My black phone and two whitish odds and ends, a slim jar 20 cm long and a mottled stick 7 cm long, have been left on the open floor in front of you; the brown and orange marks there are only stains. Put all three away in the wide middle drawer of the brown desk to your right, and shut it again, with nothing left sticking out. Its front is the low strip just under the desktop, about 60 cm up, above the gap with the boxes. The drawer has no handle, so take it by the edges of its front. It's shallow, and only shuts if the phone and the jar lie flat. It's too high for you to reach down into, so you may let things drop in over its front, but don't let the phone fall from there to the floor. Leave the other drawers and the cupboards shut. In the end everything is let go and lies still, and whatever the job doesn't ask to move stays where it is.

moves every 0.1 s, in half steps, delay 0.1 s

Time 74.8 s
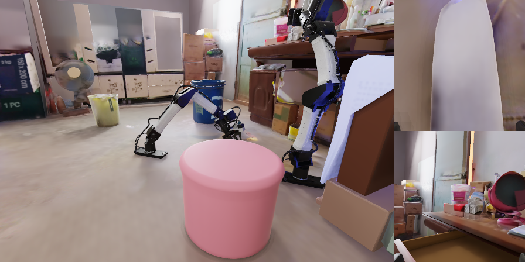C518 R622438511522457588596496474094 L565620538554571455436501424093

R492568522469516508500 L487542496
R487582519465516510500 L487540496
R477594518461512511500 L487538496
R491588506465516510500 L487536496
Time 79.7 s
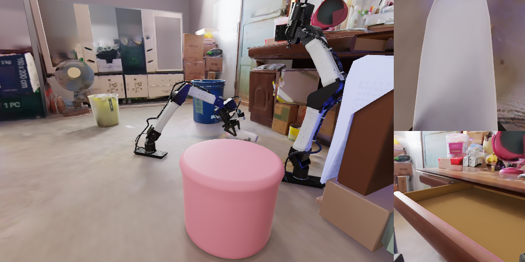C518 R615458517534485593594498466094 L564603537554571455436500423054

L500504500
hold
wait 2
R476504500500490500500 L495474495493500495490
R451506501498480498500 L490448488486500490490
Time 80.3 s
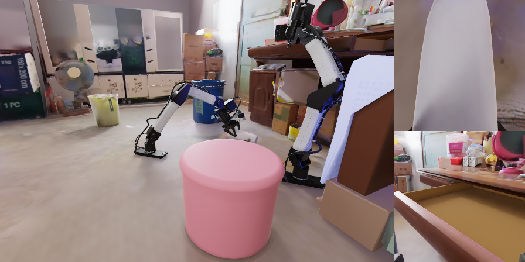C518 R615458517534485593594498466094 L564604537553571454436499423054

R408518494493462495500 L477398474474502480490
R376532490488450492500 L467346465464504470490
R363560482480442489500 L464286460460506456490
R366586475471442485500 L465246453455510443490
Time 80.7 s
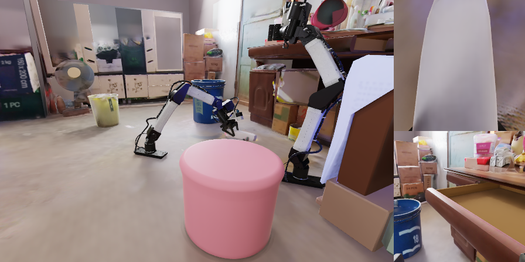C518 R600460515513487598599497486094 L560599533554564445435490425054

R381616469465442486500 L460240446454518439490
R392636465459442489500 L449254442455526441490
R401652459454442490500 L442280448460530446490
R402652451452442494500 L433296453465534451490
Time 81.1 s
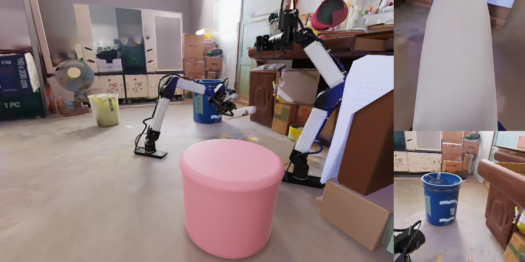C518 R580476511483503599598491517094 L556565526563534430427493432054

R402648442455442496500 L434328463474530460490
R405642436457442496500 L438354471482526467490
R426608440465452498500 L454396480492516477490
R445578445472462501500 L465428488497508484490
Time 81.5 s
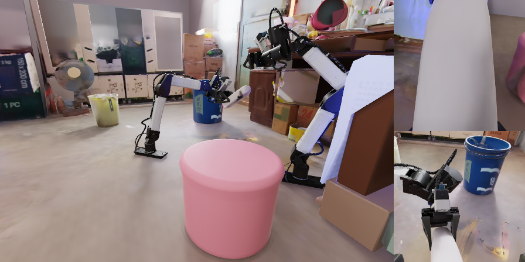C518 R565498504457526587589494545094 L550545521556513418418496443054

R469544461482476503500 L476446492500502488490
R485526474490486502500 L479452496502500489490
R497514484494494501500 L481454497504498489490
R502510487 L481458497504498489490
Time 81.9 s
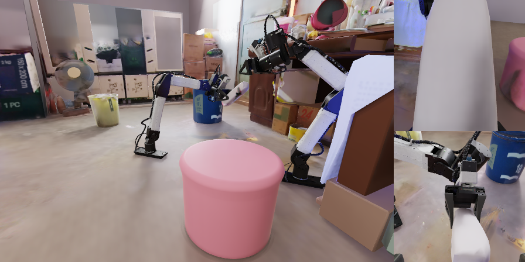C518 R560505499448533579583500556094 L549542520554509416416496446054

R502510489 L483462497504498491490
R503508491 L487472498503498493490
R503508493 L496488501
R503506495 L503502504
